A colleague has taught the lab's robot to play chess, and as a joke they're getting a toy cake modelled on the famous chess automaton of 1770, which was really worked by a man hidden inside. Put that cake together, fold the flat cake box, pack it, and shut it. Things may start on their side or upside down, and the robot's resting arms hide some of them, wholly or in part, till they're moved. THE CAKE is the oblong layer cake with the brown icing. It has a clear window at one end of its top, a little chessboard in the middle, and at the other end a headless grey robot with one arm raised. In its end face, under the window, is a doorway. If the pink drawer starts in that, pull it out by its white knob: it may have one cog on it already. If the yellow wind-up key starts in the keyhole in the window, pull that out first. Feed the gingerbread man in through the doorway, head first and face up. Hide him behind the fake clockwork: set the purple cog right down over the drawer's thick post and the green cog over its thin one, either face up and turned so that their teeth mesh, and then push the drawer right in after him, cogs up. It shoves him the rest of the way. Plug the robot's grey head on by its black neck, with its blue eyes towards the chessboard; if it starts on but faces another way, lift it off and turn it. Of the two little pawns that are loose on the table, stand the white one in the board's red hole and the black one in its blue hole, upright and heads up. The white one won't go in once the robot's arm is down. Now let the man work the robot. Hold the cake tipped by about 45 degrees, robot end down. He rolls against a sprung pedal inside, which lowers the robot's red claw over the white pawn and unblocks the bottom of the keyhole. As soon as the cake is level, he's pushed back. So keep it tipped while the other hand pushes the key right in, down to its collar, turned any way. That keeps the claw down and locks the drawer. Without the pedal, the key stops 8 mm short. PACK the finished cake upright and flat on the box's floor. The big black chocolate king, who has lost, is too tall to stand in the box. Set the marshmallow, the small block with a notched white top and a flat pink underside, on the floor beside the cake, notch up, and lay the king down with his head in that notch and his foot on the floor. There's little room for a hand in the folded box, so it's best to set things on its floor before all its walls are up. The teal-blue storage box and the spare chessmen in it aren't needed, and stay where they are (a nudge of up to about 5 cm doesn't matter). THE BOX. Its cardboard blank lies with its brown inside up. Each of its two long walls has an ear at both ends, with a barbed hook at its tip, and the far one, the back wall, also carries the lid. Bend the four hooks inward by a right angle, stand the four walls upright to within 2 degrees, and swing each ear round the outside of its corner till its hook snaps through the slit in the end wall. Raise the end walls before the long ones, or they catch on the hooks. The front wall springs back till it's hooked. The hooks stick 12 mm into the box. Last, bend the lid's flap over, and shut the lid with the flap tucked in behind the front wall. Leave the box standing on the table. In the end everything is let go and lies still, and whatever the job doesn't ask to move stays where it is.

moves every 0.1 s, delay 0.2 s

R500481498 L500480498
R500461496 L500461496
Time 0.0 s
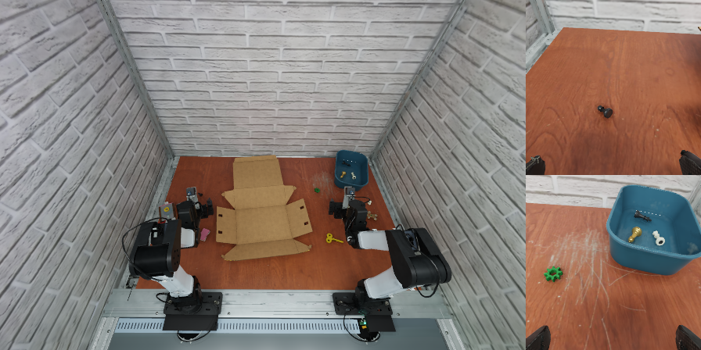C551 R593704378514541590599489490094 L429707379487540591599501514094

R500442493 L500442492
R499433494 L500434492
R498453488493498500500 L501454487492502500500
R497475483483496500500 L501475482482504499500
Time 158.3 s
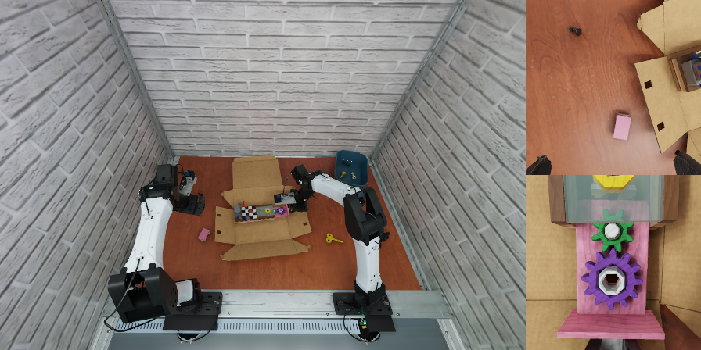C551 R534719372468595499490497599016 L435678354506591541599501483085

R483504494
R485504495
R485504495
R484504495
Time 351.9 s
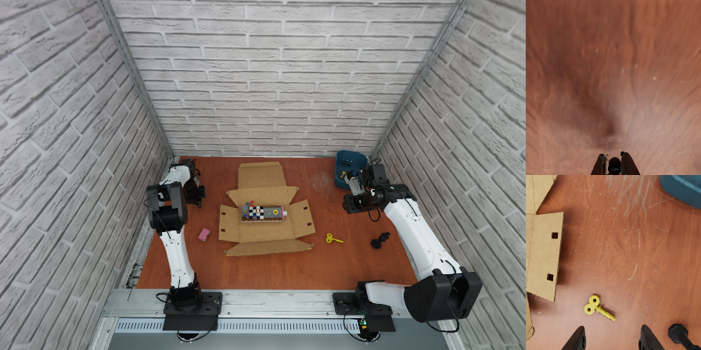C551 R584677354493591541598499518041 L427722382506600502598494519009

L506476524538516494500
L506473524539517495500
L507471523539517495500
L507470522539518495500
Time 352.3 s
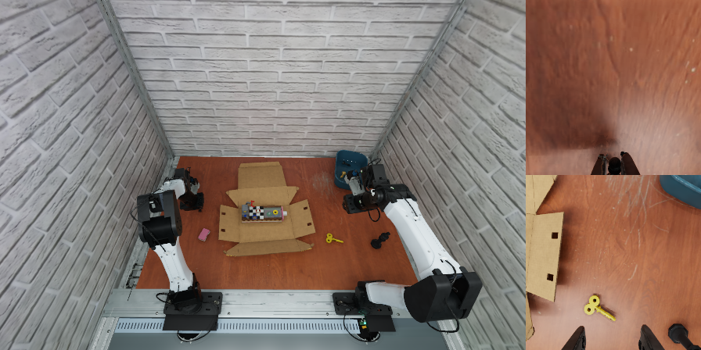C551 R584677354493591541598499518041 L428723378514596522599484506009

L508469521540518495500
L508469520540518495500
L508467519540518496500
L508465519541518496500
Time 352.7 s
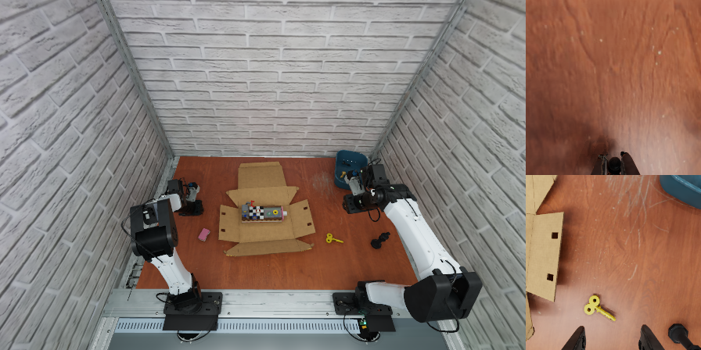C551 R584677354493591541598499518041 L430723374526586544596476488009

L509465516540519497500
L510464513540519497500
L510464511540519497500
L510464509540519497500
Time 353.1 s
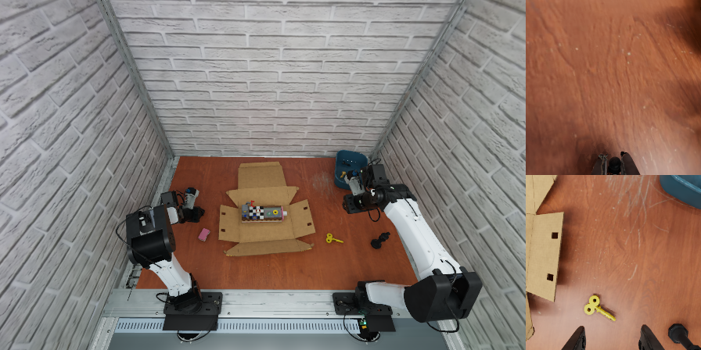C551 R584677354493591541598499518041 L432722373536573558593475474009

L510464508541520498500
L510466506541520498500
L510469502539520498500
L510470500539520498500
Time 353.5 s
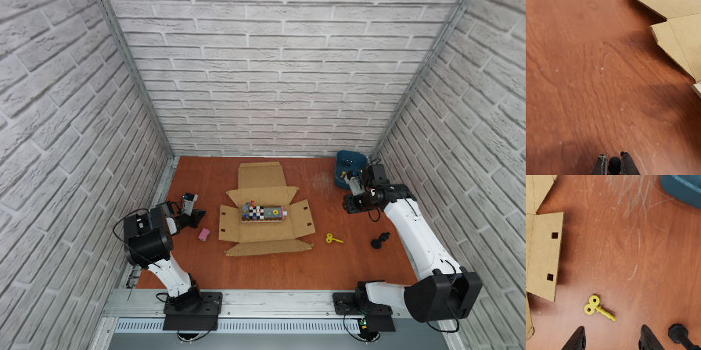C551 R584677354493591541598499518041 L434720371548553570587477457009

L510468499540520499500
L508473500534516501500
L507477501527512503500
L504479503521509504500
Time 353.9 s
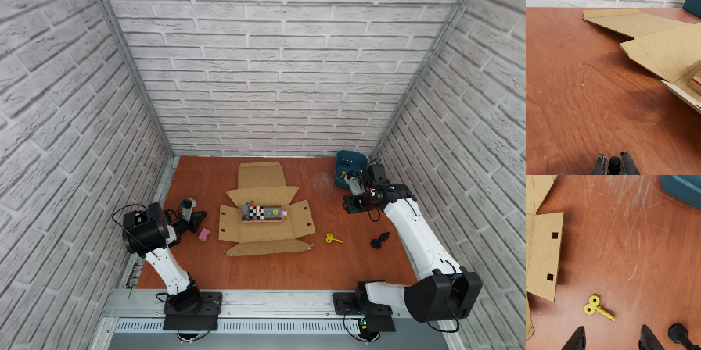C551 R584677354493591541598499518041 L436719369560532574580483442009

L502484504517507504500
L502490502514506503500
L502493502512505503500
L501491502511505503500
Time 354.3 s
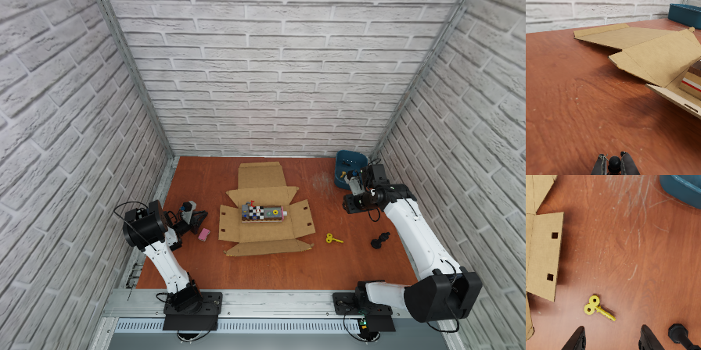C551 R584677354493591541598499518041 L437718370563523574577490437009

L501487502511505503500
L501486502510505503500
L500487502510504503500
L500487502510504502500
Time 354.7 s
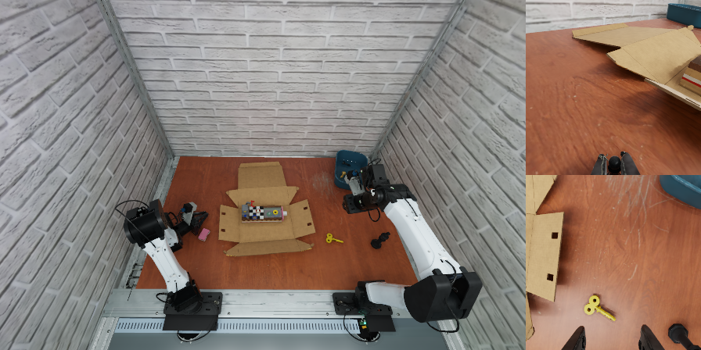C551 R584677354493591541598499518041 L437720369564522574576491436009

L500487502509504502500
L501488502509504502500
L501487502509504502500
L500487502509504502500
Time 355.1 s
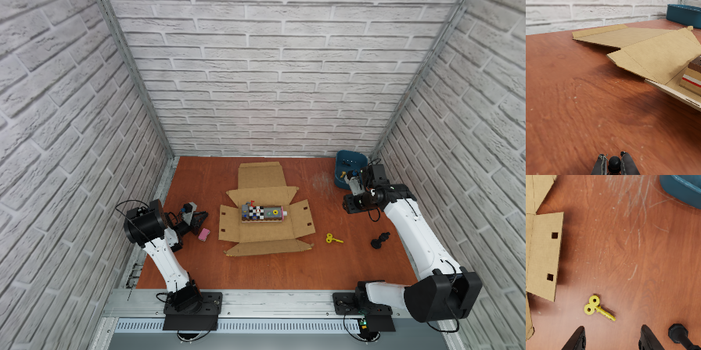C551 R584677354493591541598499518041 L437720370564521574576492436009

L501488501508504502500
L501488501508504502500
L501488501508504502500
L501488501508504502500
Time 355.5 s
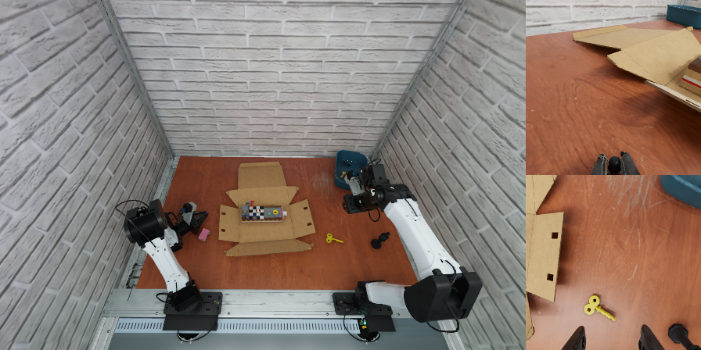C551 R584677354493591541598499518041 L437719370564521574576492436009

L501488501508504502500
L501488501508504502500
L500489501508503503500
L499492502506502502500
L499494502504502502500
L499496502503501502500
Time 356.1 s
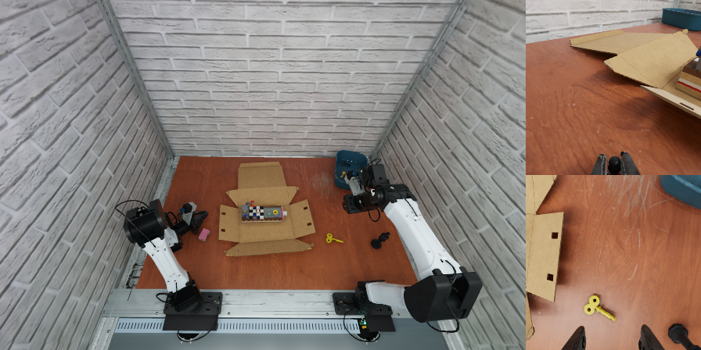C551 R584677354493591541598499518041 L438718370566519573575495434009

L499497502503501502500
L499497502
L499497502
L499497502
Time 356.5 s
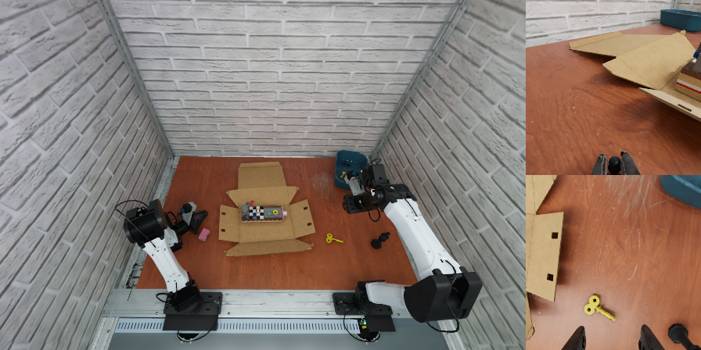C551 R584677354493591541598499518041 L438717370566518573574496433009

L499497502
L499497502
L499497502
L499501503502500501500
L499504504
L499507504501501500500
L500507503
L501507502
L501507501
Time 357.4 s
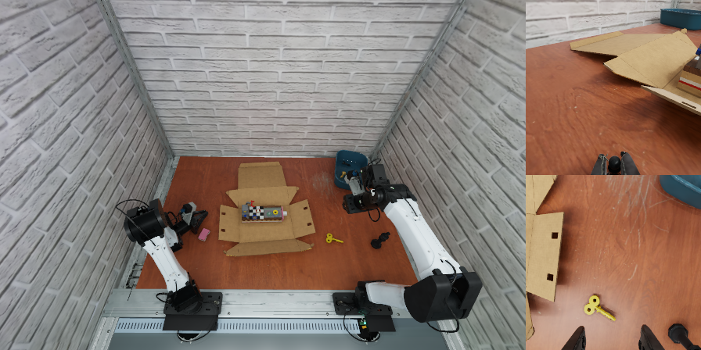C551 R584677354493591541598499518041 L437718370566517573574497433009

L501508500
L501505500
L501502501
L501502501
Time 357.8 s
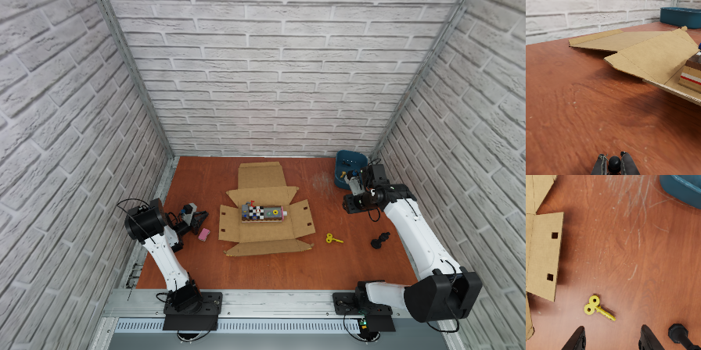C551 R584677354493591541598499518041 L437720370567517572574497433009

L501502501
L501502501
L501502501
L501502501
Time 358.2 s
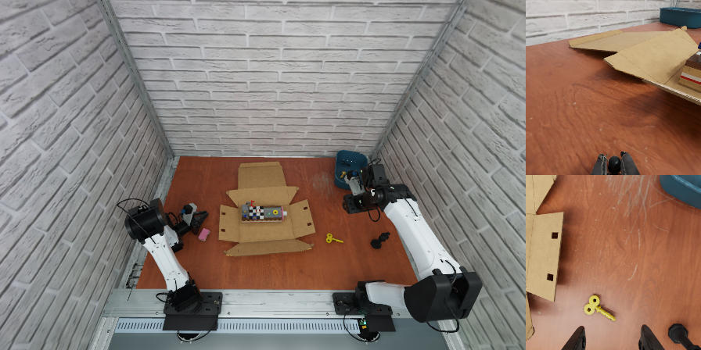C551 R584677354493591541598499518041 L437720371567517572574498432009

L501502500
L501502500
L501502500
L501502500
L501502500
L501502500
L501502500
L501502500
L501502500
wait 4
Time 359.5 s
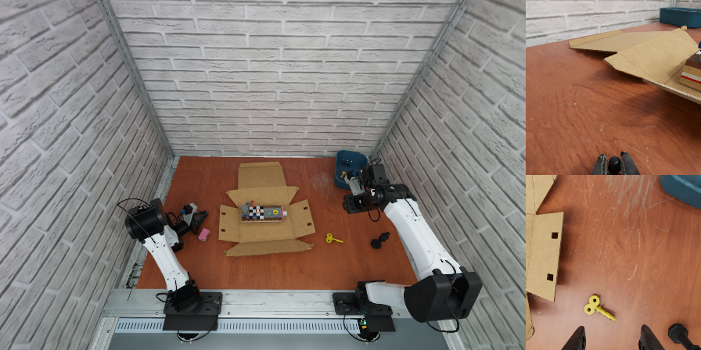C551 R584677354493591541598499518041 L437720371567516572574499432009

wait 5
L500501500499499499515
L500502500499499499515
L499502500499499500509
L499502500
L499502500
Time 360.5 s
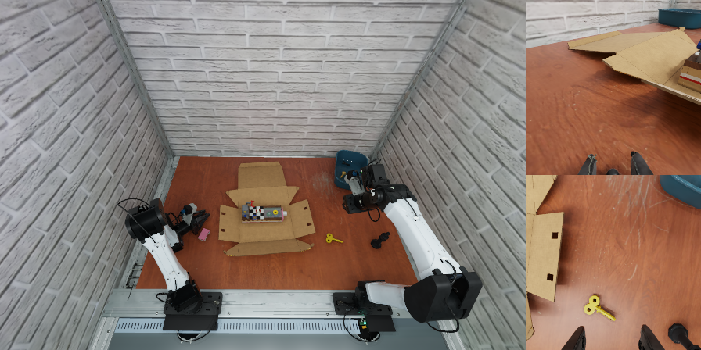C551 R584677354493591541598499518041 L437720371567516572573499432023

L499502500
L499502500
L499502500
L499502500
L499502500
L499502500
L499502500
L499502500
L499502500
L499502500
L499493500
L500485500
L500477500
L500470500
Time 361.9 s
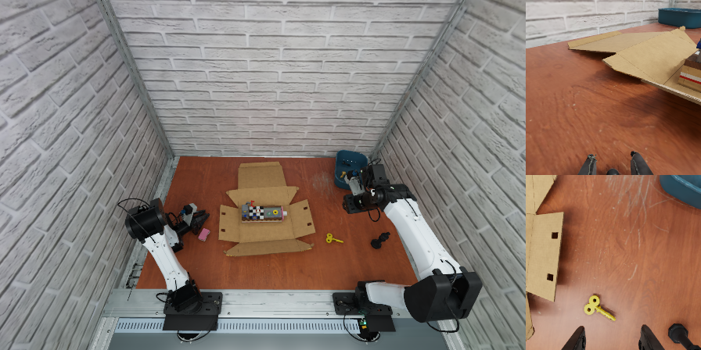C551 R584677354493591541598499518041 L437720370567517572574497432023

L500473499498495502500
L500480497495491503500
L500489495490485504500
L500495496488482505500
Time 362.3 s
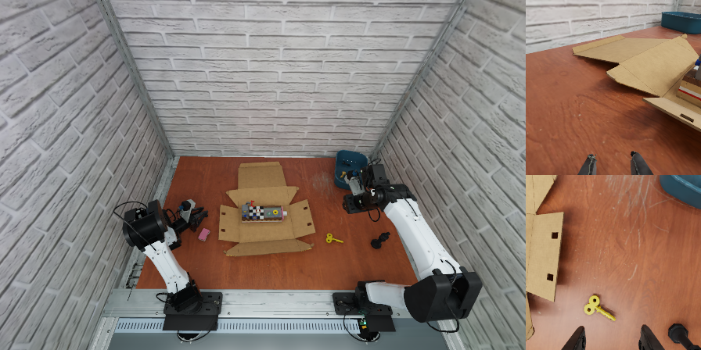C551 R584677354493591541598499518041 L437713370564520574576496436023

L498498497487479506500
L495500498486477507500
L493500498486476507500
L492500498486475507500
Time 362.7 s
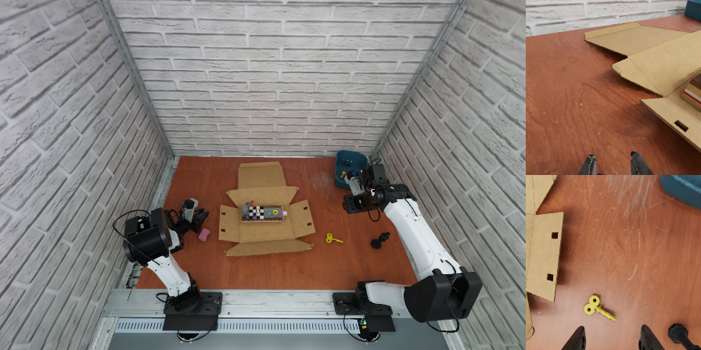C551 R584677354493591541598499518041 L439712368552532579585493447023

L491502496485475507500
L490503495485474507500
L489504494485473507500
L488505493485473507500
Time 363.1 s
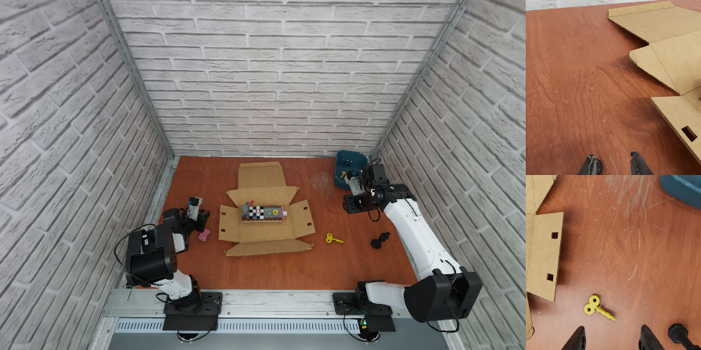C551 R584677354493591541598499518041 L439712367533547582594493466023

L487504492485473507500
L486501494486472507500
L486494499492478505500
L486490502498485504500
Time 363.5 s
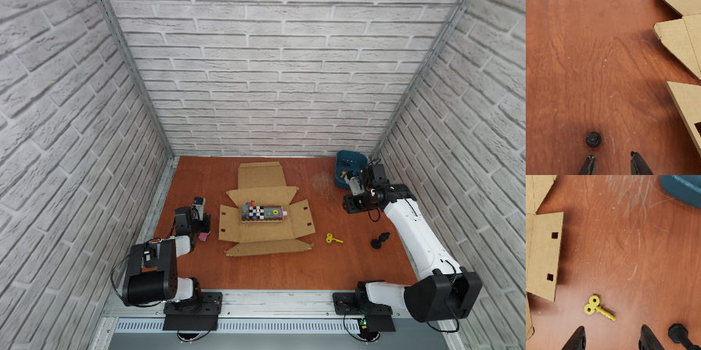C551 R584677354493591541598499518041 L440716364512564576599497488023

L487489503502490502500
L491486506504494502500
L495483509506496501500
L496482510507497501500
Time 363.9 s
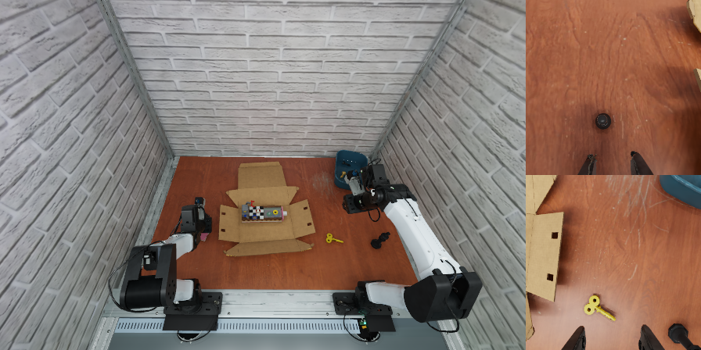C551 R584677354493591541598499518041 L438718362500571570600500500023

L497480512508498501500
L496480512508498501500
L497480512508499501500
L497479512508499501500
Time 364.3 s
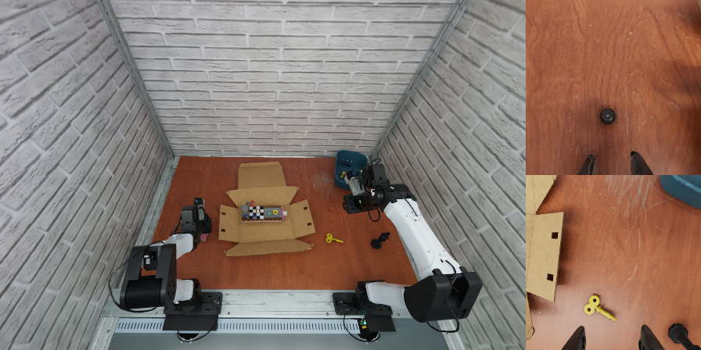C551 R584677354493591541598499518041 L437719361498573569600500502023

L498479513509499501500
L498479513509499501500
L498479513509499501500
L497479513509499501500
L497479513509499501500
L497479513509499501500
L498479513509499501500
L498479513509499501500
L498480512508499501500
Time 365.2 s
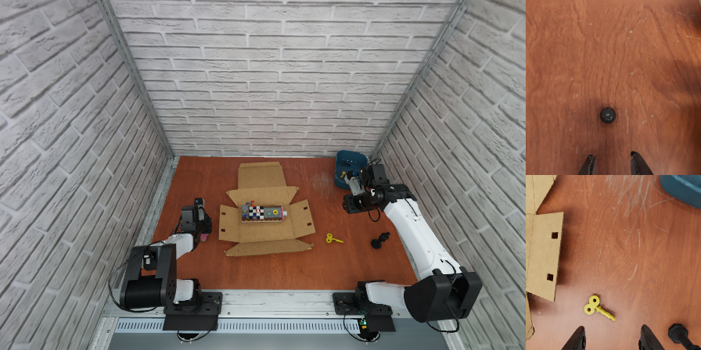C551 R584677354493591541598499518041 L437719361498573569600500502023

L498482511508499500500
L498483511507499500500
L498484510507499500500
L499485510507499500500
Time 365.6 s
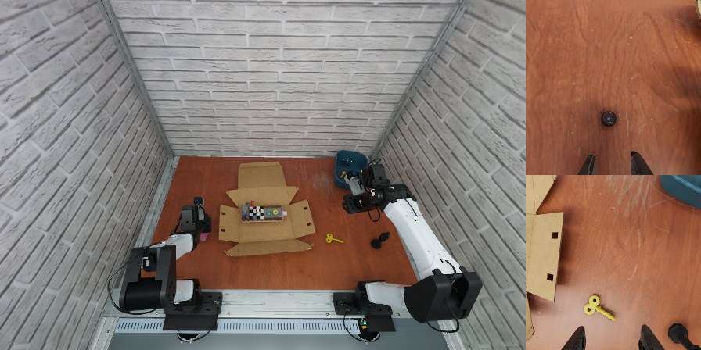C551 R584677354493591541598499518041 L437718361498572570600501502023

L499485510507499500500
L499485510507499501500
L498490514507499501500
L497501522507499501500
L496514528507499500500
L496515528506499500500
L497500524509499500500
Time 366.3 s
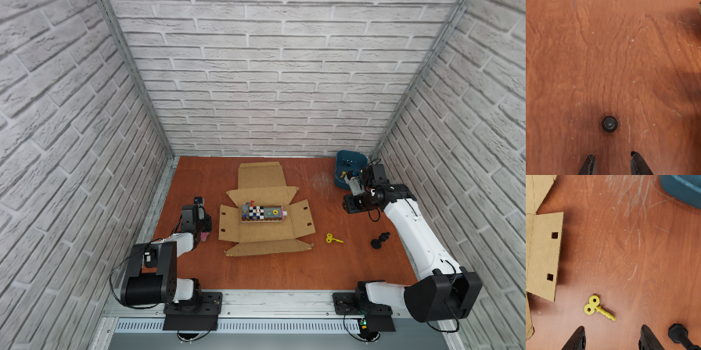C551 R584677354493591541598499518041 L437720363498572569600501503023

L498489520510500501500
L497489519510499501500
L499489513507500500500
L499490510506500500500
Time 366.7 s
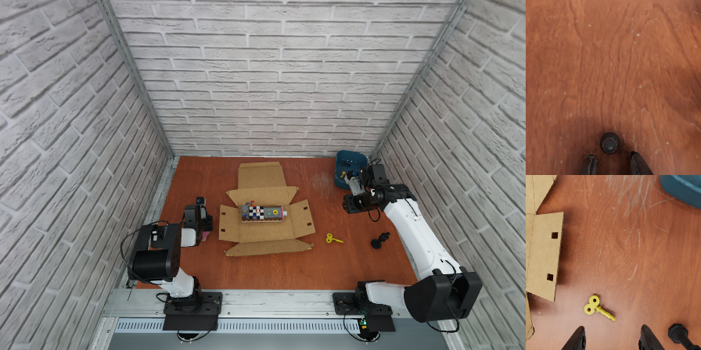C551 R584677354493591541598499518041 L437725367498571570600501503023

L499491509505500500500
L499491509505500500500
L498491509505500500500
L498491509505499501500
L498491509505500501500
L498491509505500500500
L499491509505500500500
L499491509505500500500
L498491509505499501500
L498491509505499501500
L498491509505500500500
L498491509505500500500
L499491509505500500500
L498491509505500501500
L498491509505499501500
L498491509505499501500
L499491509505500500500
L499491509505500500500
L499491509505500500500
L498491509505500500500
L498491509505499500500
L498491509505499501500
L498491509505499501500
L499491509505500500500
L499491509505500500500
L499491509505500500500
L499491509505500500500
L498491509505500500500
L498491509505499501500
L498491509505500501500
L498491509505500500500
L499491509505500500500
L499491509505500500500
L498491509505500501500
L498491509505499501500
L498491509505499500500
L499491509505500500500
L499491509505500500500
L499491509505500500500
L498491509505500500500
L498491509505499501500
L498491509505499501500
L499491509505500500500
L499491509505500500500
L499491509505500500500
L499491509505500500500
L498491509505499501500
L498491509505500501500
L498491509505500500500
L499491509505500500500
L499491509505500500500
L498491509505499501500
L498491509505499501500
L498491509505500500500
L499491509505500500500
L499491509505500500500
L498491509505499501500
L498491509505499501500
L499491509505500500500
L499491509505500500500
L499491509505500500500
L499491509505500500500
L498491509505500501500
L498491509505499501500
L498491509505499500500
L499491509505500500500
L499491509505500500500
L499491509505500500500
L499491509505500500500
L498491509505499501500
L498491509505500501500
L499491509505500500500
L499491509505500500500
L499491509505500500500
L498491509505499501500
L498491509505500501500
L499491509505500500500
L499491509505500500500
L499491509505500500500
L498491509505499501500
L498491509505499501500
L499491509505500500495
L498491509505500500495
L499491509505500500495
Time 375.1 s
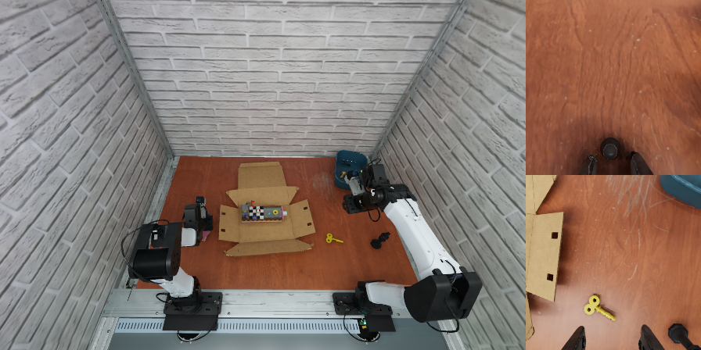C551 R584677354493591541598499518041 L436724367498571571600501503023

L499491509505500500495
L498491509505499501495
L498491509505500501495
L498491509505500500495
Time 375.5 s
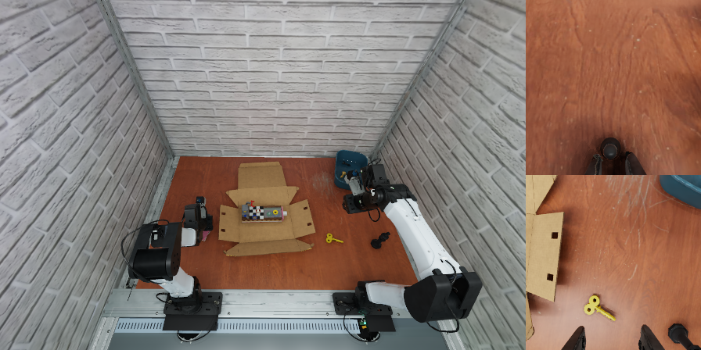C551 R584677354493591541598499518041 L436724367498571571600501503015

L499491509505500500495
L499491509505500500495
L498491509505500501495
L498491509505499501500
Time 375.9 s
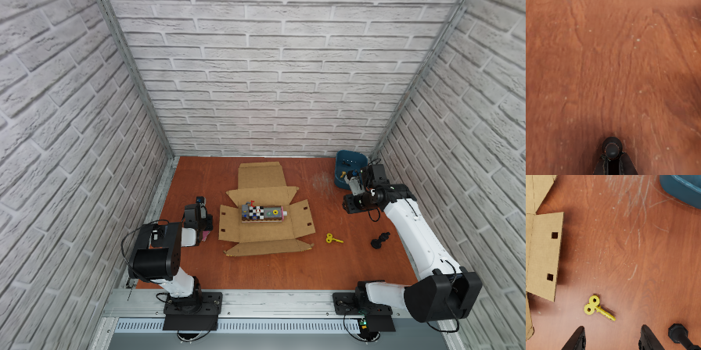C551 R584677354493591541598499518041 L436724367498570571600501503005

L498491509505499501500
L499491509505500500500
L498491509505500500500
L499491509505500500500
L499491509505500500500
L498491509505499501500
L498491509505499501500
L498491509505500500500
L499491509505500500500
L499491509505500500500
L498491509505499501500
L498491509505499501500
L499491509505500500500
L499491509505500500500
L499491509505500500500
L499491509505500500500
L498491509505500500500
L498491509505499501500
L498491509505499501500
L498491509505500500500
L499491509505500500500
L499491509505500500500
L498491509505500501500
L498491509505499501500
L498491509505499500500
L499491509505500500500
L499491509505500500500
L499491509505500500500
L499491509505500500524
L498491509505499501524
L498491509505499501515
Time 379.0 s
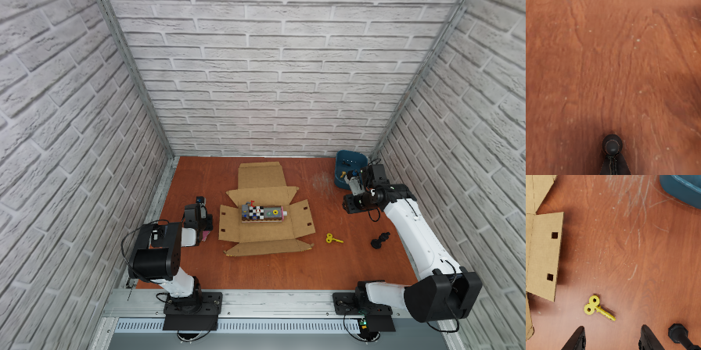C551 R584677354493591541598499518041 L436724367498570571600501503005

L498491509505500500500
L499491509505500500500
L499491509505500500500
L498491509505500501500
L498491509505499501500
L498491509505499500500
L499491509505500500500
L499491509505500500500
L499491509505500500500
L499491509505500500500
L498491509505500501500
L498491509505499501500
L498491509505499501500
L499491509505500500500
L499491509505500500500
L499491509505500500500
L499491509505500500500
L498491509505500500500
L498491509505499501500
L498491509505499501500
L498491509505500500500
L499491509505500500500
L499491509505500500500
L498491509505500501500
L498491509505500501500
L498491509505500500500
L499491509505499500500
L498491509505499500500
L499487504505500501500
L499483500505500500500
L499478496505500500500
L499477492504500500500
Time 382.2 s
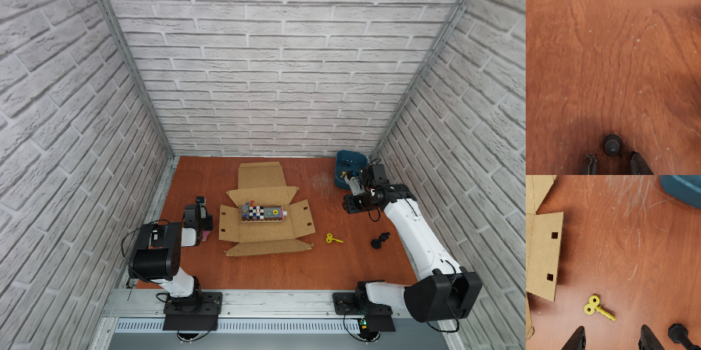C551 R584677354493591541598499518041 L436724367498570571600501503024

L499478489
L500480488
L500487490
L500493494
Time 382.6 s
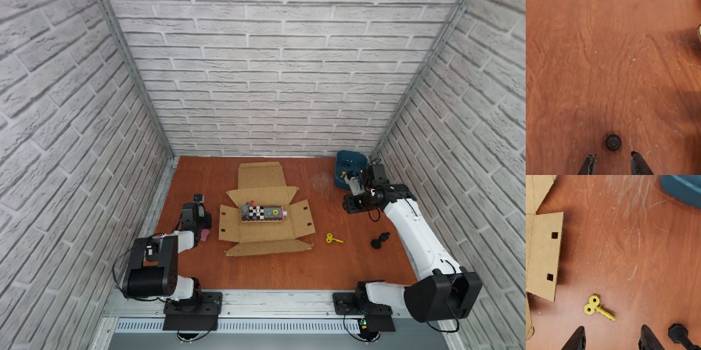C551 R584677354493591541598499518041 L436716366497567574600501503024

L499497498
L499496501
L499493503
L499492504504500500500
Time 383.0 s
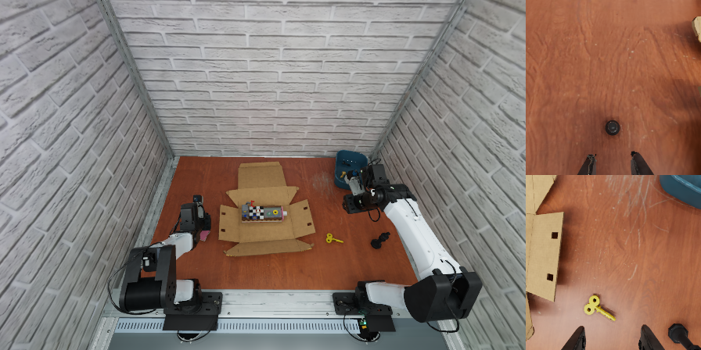C551 R584677354493591541598499518041 L436715363497569572600501503024

L499492504504500500500
L499492505504500500500
L499492505504500500500
L499492505504500500500
L499492505504500500500
L499492505504500500500
L499492505504500500500
L499492504504500500500
L500493504503500500500
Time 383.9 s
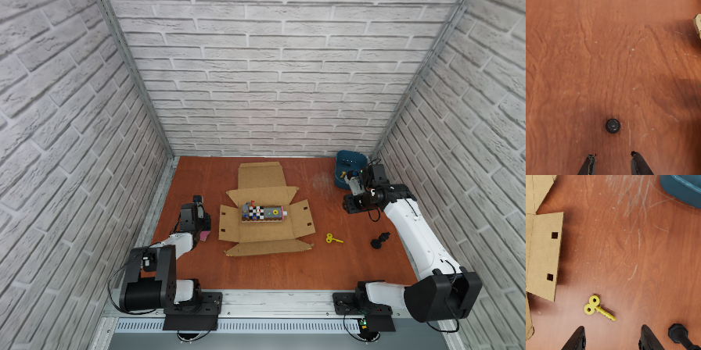C551 R584677354493591541598499518041 L436715363497569572600501503024

L500495502
L501497501
L501497501
L501497501
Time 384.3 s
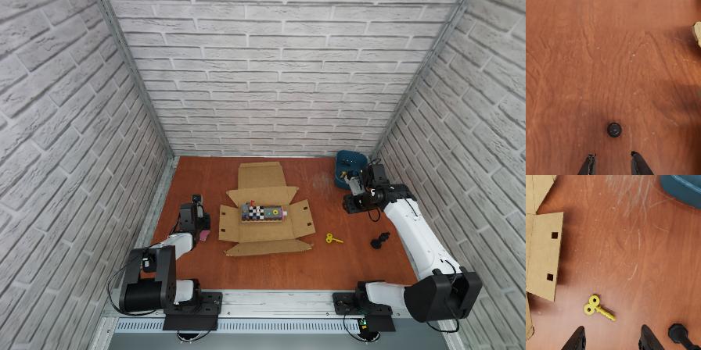C551 R584677354493591541598499518041 L436714364497568573600501504024

L501497501
L501497501
L501498501
L501498501
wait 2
L501504505
L501515514
L501527520
L501529520
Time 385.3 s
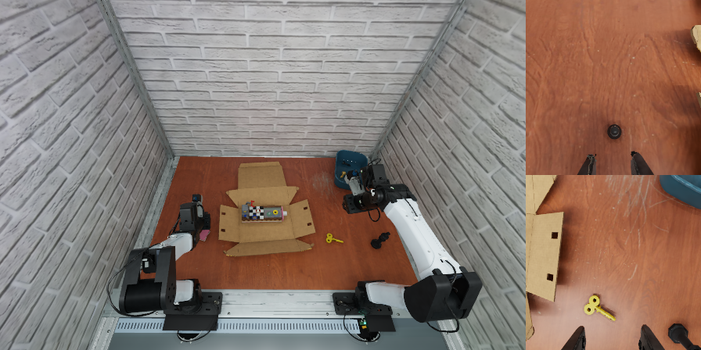C551 R584677354493591541598499518041 L436714365497567574600501504024

L500513516
L500497514506500501500
L500492511505500501500
L501496507
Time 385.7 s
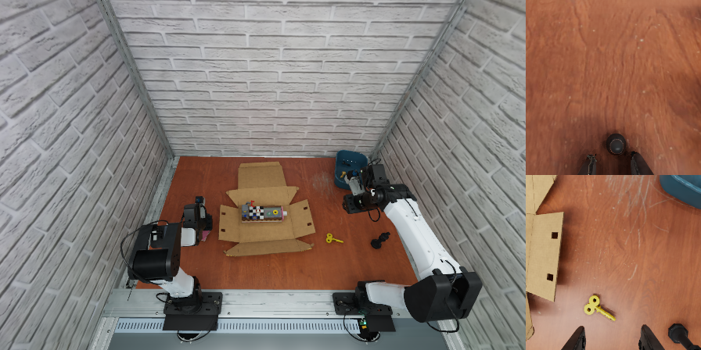C551 R584677354493591541598499518041 L436724368497570571600501504024

L501500504
L501501502
L501502502
L501502502
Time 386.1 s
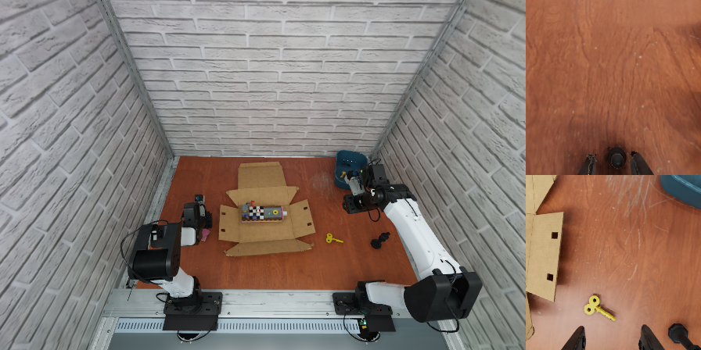C551 R584677354493591541598499518041 L436722370497567574600501503024

L501502502
L501502502
L501502501
L501502501
L501502501
L501502501
L501503501
L502503501
L502503500
L501503500
L501503500
L501503500
L501503500
L501503500
L501503500
L501503500
L500502500
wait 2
L499501501500499500495
L499501500500499500495
L499501500500499500495
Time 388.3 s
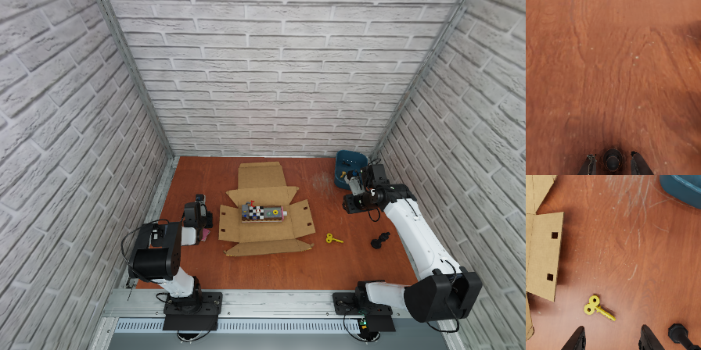C551 R584677354493591541598499518041 L436722370497567574600501503023

L499500500500500500495
L499500500500500500495
L499500500500500500495
L499500500500500500495
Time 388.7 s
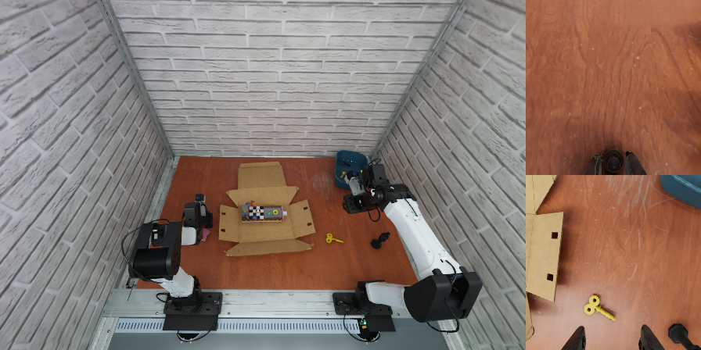C551 R584677354493591541598499518041 L436722370497567574600501503016

L499500500500500500495
L500501500500500500495
L500501500500500500495
L500500500500500500495
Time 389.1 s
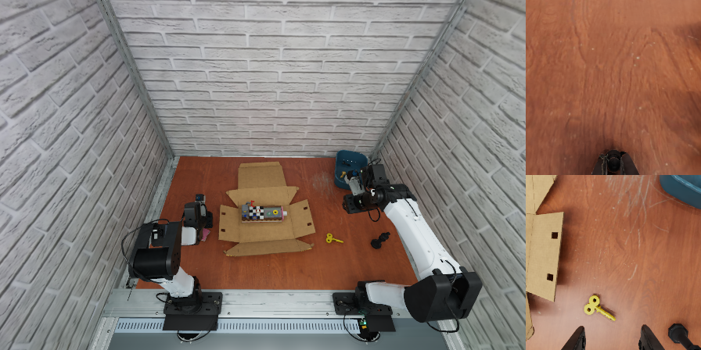C551 R584677354493591541598499518041 L436722370497567574600501503008

L500500500500500500495
L500501499500500500508
L500501499
L500500500
hold
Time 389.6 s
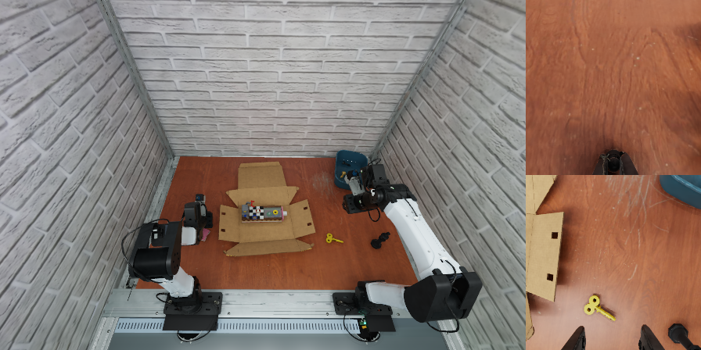C551 R584677354493591541598499518041 L436722370497567574600501503008

hold
L499492499
L500484499
L502477496
L504472492
L511476479499504500500
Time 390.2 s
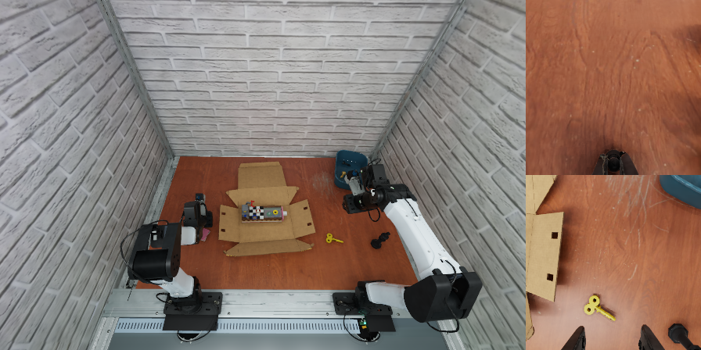C551 R584677354493591541598499518041 L436720371497567574600501503008

L518483468497506500500
L518491467495506500500
L524500465493508500500
L530505466492510500500
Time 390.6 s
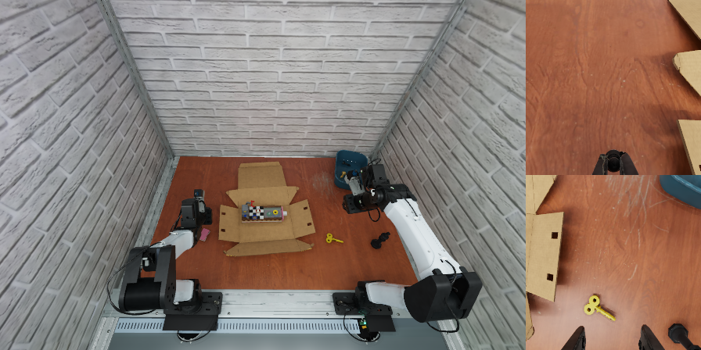C551 R584677354493591541598499518041 L439708368499562579600501500008

L536505465492511500500
L538502469493511501500
L538502473494510501500
L536503477494509501500
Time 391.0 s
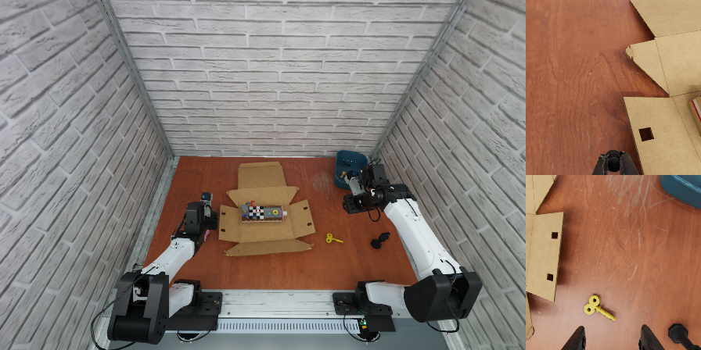C551 R584677354493591541598499518041 L452703360511563577599501485008

L536501483495509501500
L536497489496508501500
L538493495498508501500
L538494500499508501500
